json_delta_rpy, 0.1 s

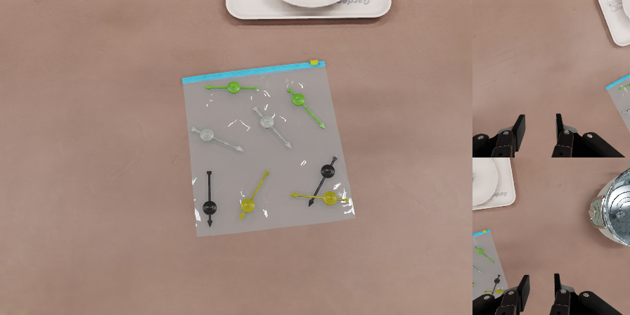R 451 -347 369, 0 -2 -100, -7 -100 2, 33. L 531 329 322, 13 -3 -99, -34 -94 -2, 40. Camera -1 0 865, 35 3 -94, 3 -100 -2

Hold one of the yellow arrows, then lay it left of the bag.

{"right": {"position": {"x": -5.8, "y": 9.8, "z": -8.0}, "rotation": {"roll": 0.0, "pitch": 0.0, "yaw": -0.6}}, "left": {"position": {"x": -1.8, "y": -8.3, "z": -10.1}, "rotation": {"roll": -0.1, "pitch": -0.3, "yaw": -1.1}, "grip": 0.44}}
